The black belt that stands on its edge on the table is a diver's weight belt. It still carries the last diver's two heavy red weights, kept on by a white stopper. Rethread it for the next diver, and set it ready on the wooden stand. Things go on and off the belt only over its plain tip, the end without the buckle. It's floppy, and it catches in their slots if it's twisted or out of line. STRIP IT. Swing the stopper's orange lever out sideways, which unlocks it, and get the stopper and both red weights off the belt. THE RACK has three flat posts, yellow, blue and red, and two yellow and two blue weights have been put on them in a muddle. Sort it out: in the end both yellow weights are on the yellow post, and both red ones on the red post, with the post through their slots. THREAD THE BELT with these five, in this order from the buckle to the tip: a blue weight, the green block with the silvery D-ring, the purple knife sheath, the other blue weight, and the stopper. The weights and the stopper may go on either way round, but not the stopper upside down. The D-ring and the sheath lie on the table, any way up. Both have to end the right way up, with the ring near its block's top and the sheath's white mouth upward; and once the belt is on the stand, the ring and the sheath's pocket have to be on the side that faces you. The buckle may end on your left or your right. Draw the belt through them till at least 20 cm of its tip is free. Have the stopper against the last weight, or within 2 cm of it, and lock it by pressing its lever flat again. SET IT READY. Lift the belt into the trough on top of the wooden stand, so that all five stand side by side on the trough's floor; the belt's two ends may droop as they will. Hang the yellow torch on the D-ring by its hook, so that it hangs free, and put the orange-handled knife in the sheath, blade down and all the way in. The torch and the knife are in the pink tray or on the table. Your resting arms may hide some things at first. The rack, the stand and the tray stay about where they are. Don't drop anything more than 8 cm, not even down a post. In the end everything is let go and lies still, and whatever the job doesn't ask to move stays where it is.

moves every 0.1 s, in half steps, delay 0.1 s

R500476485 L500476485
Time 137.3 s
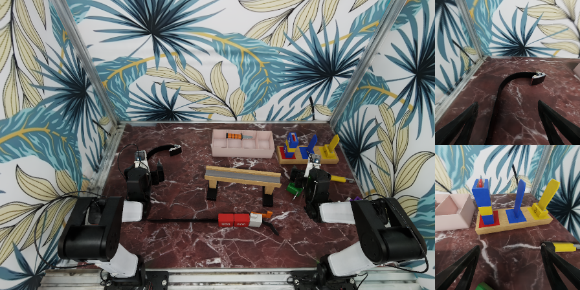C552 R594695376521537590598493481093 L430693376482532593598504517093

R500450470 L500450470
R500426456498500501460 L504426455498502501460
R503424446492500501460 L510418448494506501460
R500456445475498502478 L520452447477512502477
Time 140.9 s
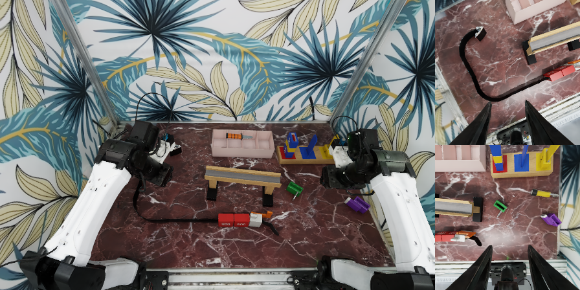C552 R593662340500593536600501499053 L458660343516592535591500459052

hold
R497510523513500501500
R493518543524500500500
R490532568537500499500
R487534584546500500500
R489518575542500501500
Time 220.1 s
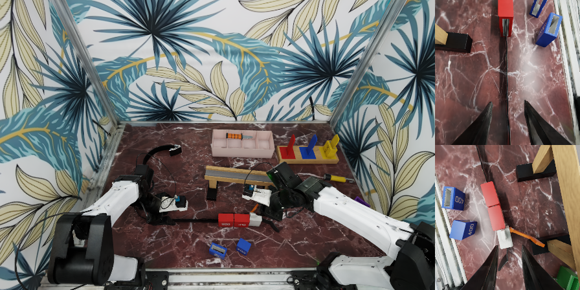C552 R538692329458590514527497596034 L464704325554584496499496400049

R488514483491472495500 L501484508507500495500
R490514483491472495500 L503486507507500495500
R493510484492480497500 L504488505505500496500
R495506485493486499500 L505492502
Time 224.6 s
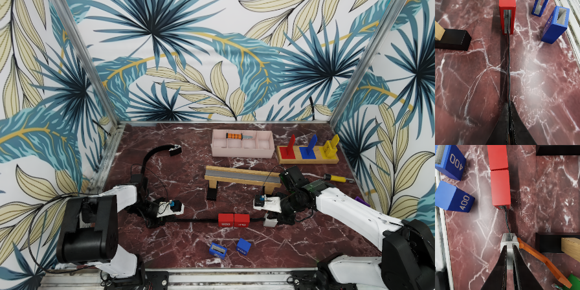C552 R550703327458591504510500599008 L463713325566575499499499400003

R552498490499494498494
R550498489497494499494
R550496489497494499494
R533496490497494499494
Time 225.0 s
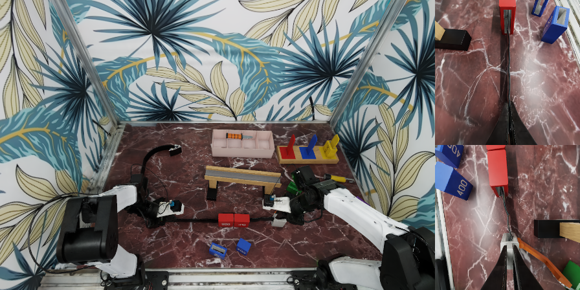C552 R558703327458591504511500599008 L463713325566575499499499400003

R530496489499494498494
R528496490499494498494
R531496491
R525496491
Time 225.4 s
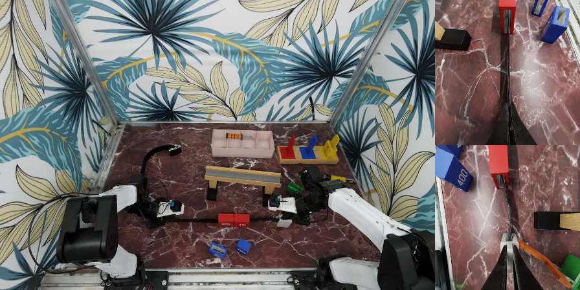C552 R562703327458591504510500600008 L463713325566575499499499400003

R520496491
R521496493
R523496492
R524496494
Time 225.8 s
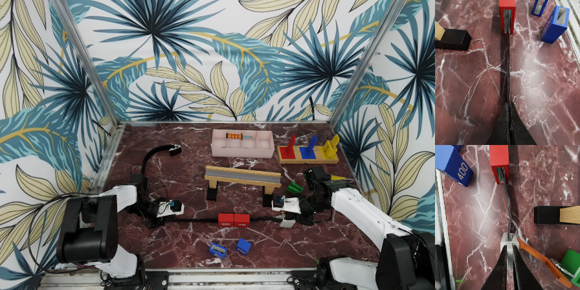C552 R565703327458591504509500600008 L463713325566575499499499400003

R521496493
R516496493
R512496493
R508496494
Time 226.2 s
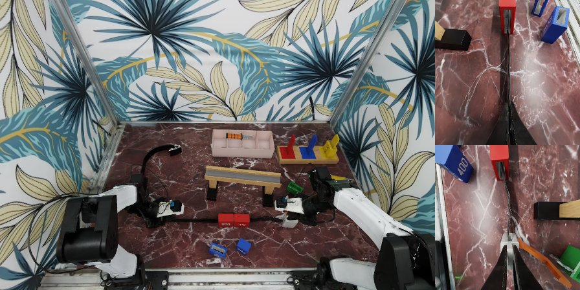C552 R567703326458591504508500600008 L463713325566575499499499400003

R508496494
R508496494
R507496495
R504496498
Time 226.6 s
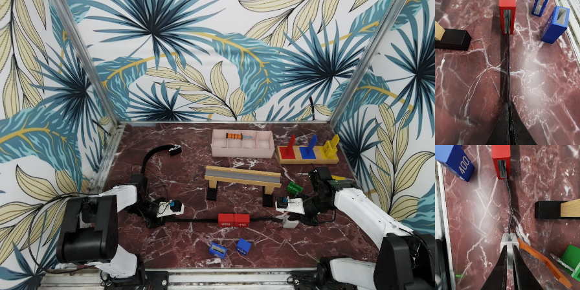C552 R567703326458591503508500600008 L463713325566575499499499400003

R503496501
R502496504
R502496504
R500496504
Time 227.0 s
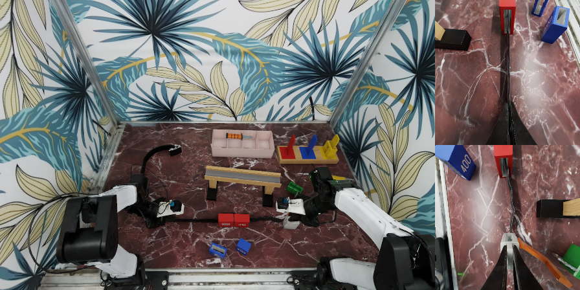C552 R568703325459591502508501600008 L463713325566575499499499400003

R500496504
R499496507
R499496507
R497496508
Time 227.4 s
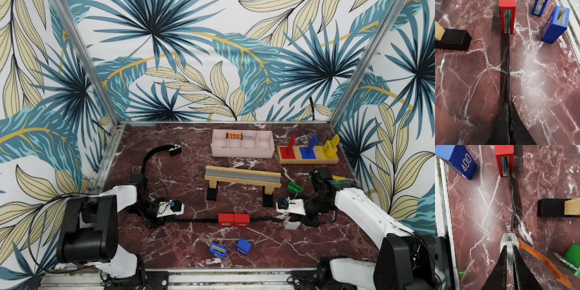C552 R568703325459591502508502600008 L463713325566575499499499400003

R498498505
R498498505
R497500503
R498488501501510502494
R500478496501520502494
R500466491501530502494
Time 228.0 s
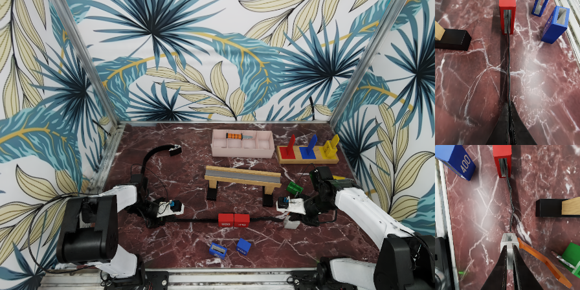C552 R568701326459591504511500599008 L463713325566575499499499400003

R502460486498536501494
R503462481494540501494
R502464479492542501494
R492474477492546501494
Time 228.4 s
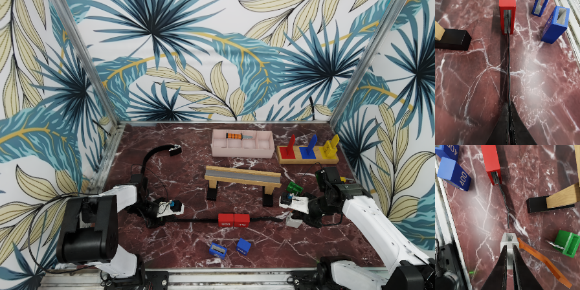C552 R568695324459590513526498597008 L463713325566575499499499400003

R482484475492550501494
R473496473492554501494
R468510472489560500494
R467520475489566500494
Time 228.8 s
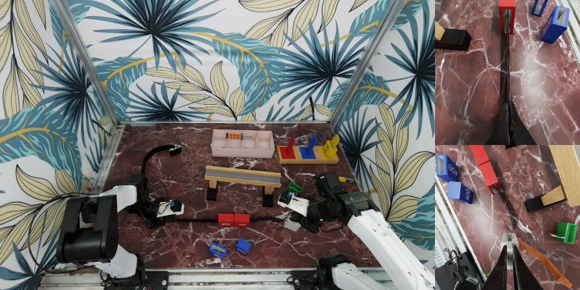C552 R563690319462590520545499589008 L463713325566575499499499400003

R469520485491570500494
R471516493496574500494
R471514498500576500494
R470514500503578501494
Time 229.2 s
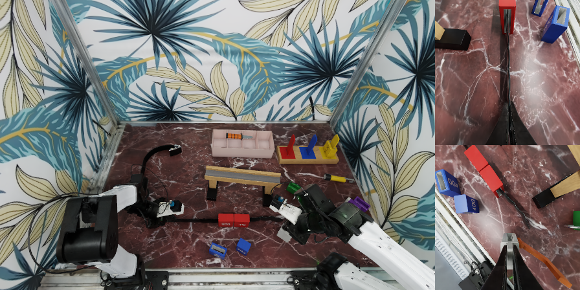C552 R556692313469592524565502576008 L463713325566575499499499400003

R469512503505580502494
R469512505505580502494
R468512507506580504494
R470516511510574507494
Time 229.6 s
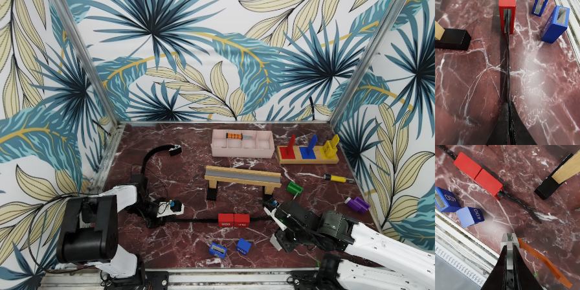C552 R551694308478593529581502558008 L463713325566575499499499400003

R469514514513568510494
R478506519516552511494
R482510519515544509494
R484512518512536508494
